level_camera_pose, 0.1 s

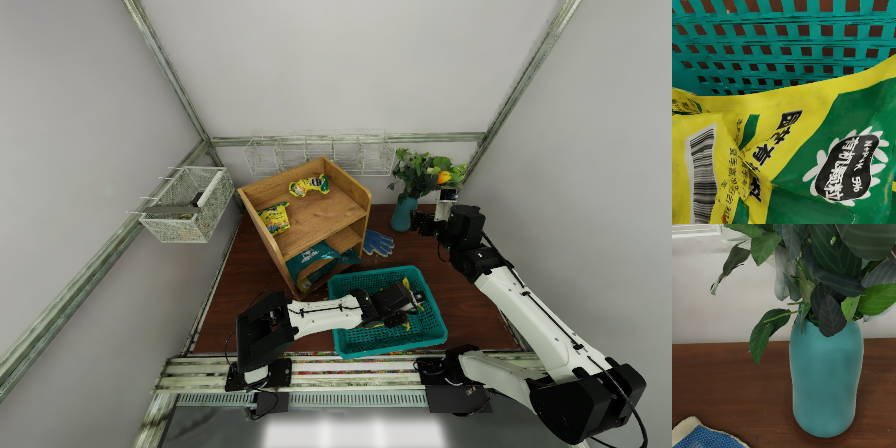R 296 479 449, -6 34 94, 100 9 4, 89. L 209 696 222, 59 75 30, 25 19 -95, 60. Camera 789, -1 76 65, 100 1 0
R574620362494534594600509504089 L552674305559575530525519405060

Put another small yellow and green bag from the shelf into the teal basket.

L553677305560573532526520406021
